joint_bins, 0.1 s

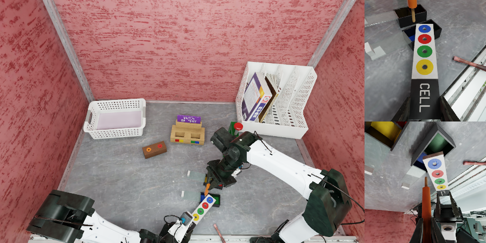R joints 39 92 74 -68 -32 100, 178 -48 147, -26 44 -86, -87 -50 1, 12. L joints -104 73 18 0 -43 -49, 56 37 46, 58 -56 -59, -67 -74 5, 38. Camera -128 71 884, 64 -2 -77, 0 -100 2

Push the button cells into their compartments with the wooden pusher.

128 128 129 127 128 128 0 128 128 128 128 128 129 0
